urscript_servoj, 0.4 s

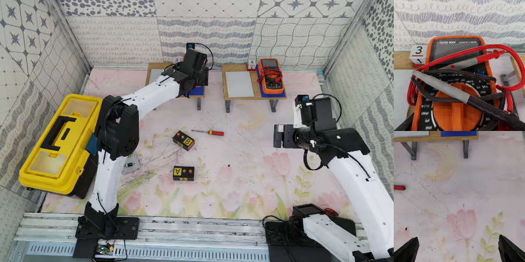R joints 12 55 55 -54 7 9, 257 -274 213, 58 0 -82, 0 -100 1, 92. L joints -32 128 110 -21 -25 -19, 555 49 171, 80 -2 -60, -1 -100 2, 77. Camera -143 -3 863, 53 3 -85, 3 -100 -2
servoj([0.2015, 0.9577, 0.9584, -0.9470, 0.1189, 0.1505]) # right
rq_move(0) # right
servoj([-0.5579, 2.2275, 1.9119, -0.3741, -0.4358, -0.3338]) # left
rq_move(42) # left

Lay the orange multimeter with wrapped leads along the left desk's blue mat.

servoj([0.2015, 0.9577, 0.9584, -0.9470, 0.1163, 0.1505]) # right
servoj([-0.5568, 2.2265, 1.9164, -0.3719, -0.4547, -0.3306]) # left
rq_move(153) # left
